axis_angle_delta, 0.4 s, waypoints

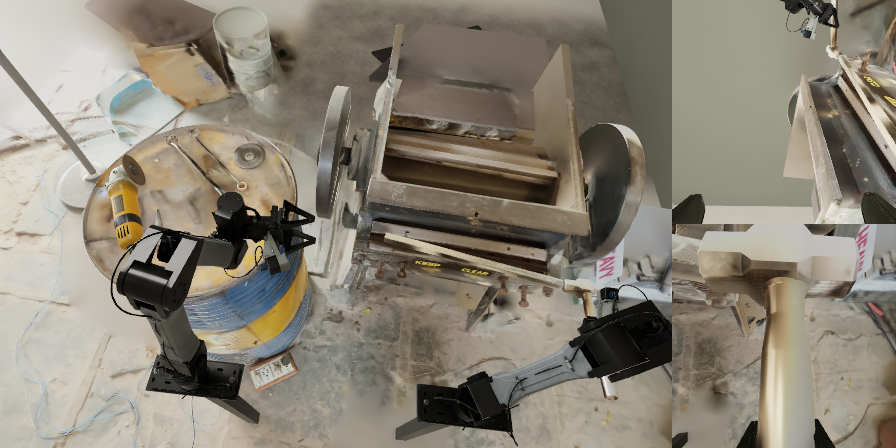R 246 -675 -32, 58 -18 -79, -8 -98 17, 27. L 319 79 185, 6 -100 -1, -3 0 -100, 92. Camera -148 -12 988, 52 3 -85, 10 -99 2

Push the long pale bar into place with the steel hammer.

right position: 0.8 2.0 0.5; rotation: 0.34 -0.59 0.74 1.5; gripper: 0.0
left gripper: 9.2
